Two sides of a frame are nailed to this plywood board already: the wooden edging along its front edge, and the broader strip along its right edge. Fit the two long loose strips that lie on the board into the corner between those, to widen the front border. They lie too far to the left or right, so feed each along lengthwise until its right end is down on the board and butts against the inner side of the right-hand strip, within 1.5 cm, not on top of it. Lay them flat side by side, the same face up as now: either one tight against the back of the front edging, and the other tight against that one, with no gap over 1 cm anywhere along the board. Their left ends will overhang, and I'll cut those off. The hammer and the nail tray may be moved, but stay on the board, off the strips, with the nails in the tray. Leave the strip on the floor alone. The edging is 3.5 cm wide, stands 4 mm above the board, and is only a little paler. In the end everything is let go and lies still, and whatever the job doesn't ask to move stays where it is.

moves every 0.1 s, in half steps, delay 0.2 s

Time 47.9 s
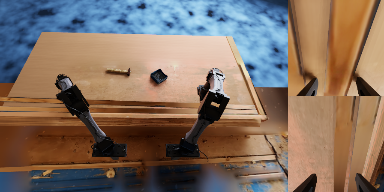C559 R602726384499600501500501400062 L382747385501600501485499599062

L498500500498518504500
L498500500498522504500
L498500500498522504500
L498498500498522504500
L498494500498524504500
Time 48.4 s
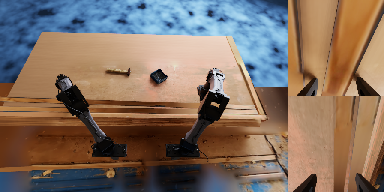C559 R602726384499600501500501400062 L382747385501600502481498598062

L498484500494528508500
L498474500487532511500
L496474498475540517500
L486472499467550526500
L478478501464554532500
L474484493462554534500
L469486482470546529500
L465486476477540525500
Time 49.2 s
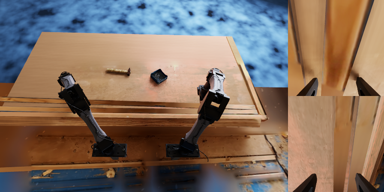C559 R602726383499600500500500400062 L385746386498600491490509599062

L468488468479534519500
L470488460481534519500
L472488453481532519500
L473488445481532517500
L469488444481530517500
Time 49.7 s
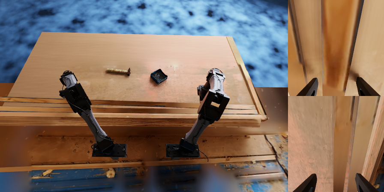C559 R602726383499600500500500400062 L385746385494599489494511599062

L467488444481530515500
L467488444481530515500
L467488440481530515500
L467486432477528515500
L468486430475528515500
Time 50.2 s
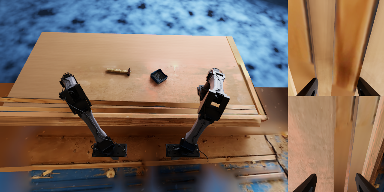C559 R602726383499600500500500400062 L385746381493599490495510599062

L470482430469528514500
L470480428465530514500
L470478424461530514500
L470476414457528514500
L471474410453528514500
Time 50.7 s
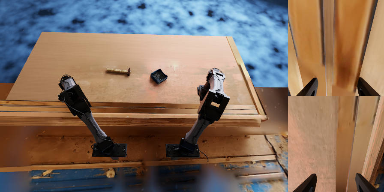C559 R602726383499600500500500400062 L385746377493599489496511599063

L473474410453528512500
L474474419457528512500
L474474417457528512500
L474474429459528512500
L475476439463528512500
L474478465471528513500
L475480489481528513500
L474474499485528511500
L474470509491528510500
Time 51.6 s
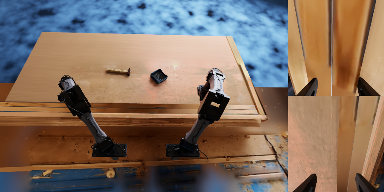C559 R602726383499600500500500400062 L385745376493599486496514599063

L474450509500526506500
L476430509508526502500
L476410507514526499500
L472392505518528499500
L472386507520530501500
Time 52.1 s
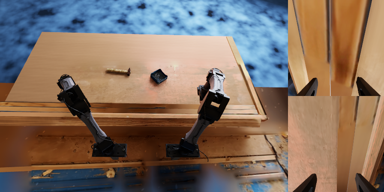C559 R602726383499600500500500400062 L385743376499599488495512599063

L476384507520530505500
L480404505516532509500
L482422503511532513500
L480436501507532516500
L476440501505530518500
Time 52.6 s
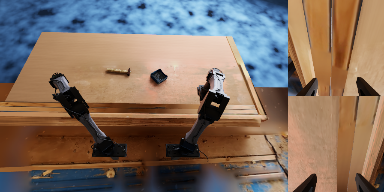C559 R602726383499600500500500400062 L384735377507600496494504600063

L472440503505530520500
L470440502505530522500
L472446503505528520500
L478462497501524518500
L484486495497520512500
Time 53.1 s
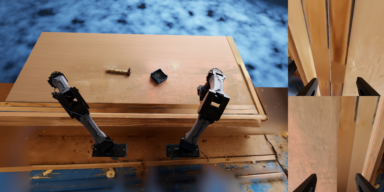C559 R602726383499600500500500400062 L383729378504600500499500600063

L492504494496516506500
L496510498496512502500
L498510500498508500500
L500510500
L502510502
